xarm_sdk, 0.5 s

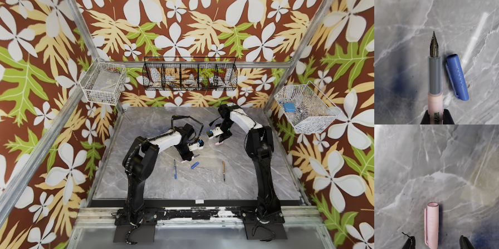R 430 -153 54, -10 18 -98, 93 38 -2, 38. L 293 45 50, -9 -30 -95, -91 -37 21, 10. Camera -119 67 884, 63 -1 -78, -1 -100 0
right.set_servo_cartesian([429.7, -152.5, 53.8, -178.6, -11.7, 112.0])
right.set_gripper_position(347)
left.set_servo_cartesian([292.8, 45.4, 50.1, 167.8, -14.0, -64.7])
left.set_gripper_position(95)

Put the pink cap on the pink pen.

right.set_servo_cartesian([429.6, -152.4, 53.8, -178.5, -11.7, 112.0])
right.set_gripper_position(341)
left.set_servo_cartesian([292.2, 42.4, 63.5, 167.2, -15.4, -63.7])
left.set_gripper_position(0)
